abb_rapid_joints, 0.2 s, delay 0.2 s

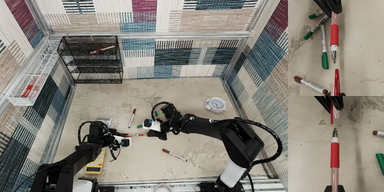R joints 39 100 58 -12 -36 -40, 264 25 85, 0 75 -66, 100 0 0, 8. L joints -8 70 20 7 43 82, 260 154 81, 42 -74 -52, -77 1 -64, 10. Camera -113 56 880, 63 -1 -78, -3 -100 -1
T_ROB_R: MoveAbsJ [38.7,100.1,57.6,-11.8,-35.9,-40.2], vmax, fine, tool0;
T_ROB_R: g_MoveTo 7.7;
T_ROB_L: MoveAbsJ [-7.8,70.4,20.3,6.5,42.5,82.0], vmax, fine, tool0;
T_ROB_L: g_MoveTo 10.4;

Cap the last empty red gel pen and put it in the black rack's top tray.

T_ROB_R: MoveAbsJ [40.2,102.3,59.6,-10.7,-35.1,-38.7], vmax, fine, tool0;
T_ROB_R: g_MoveTo 0.0;
T_ROB_L: MoveAbsJ [-7.8,70.5,20.3,6.5,42.5,82.0], vmax, fine, tool0;
T_ROB_L: g_MoveTo 0.0;
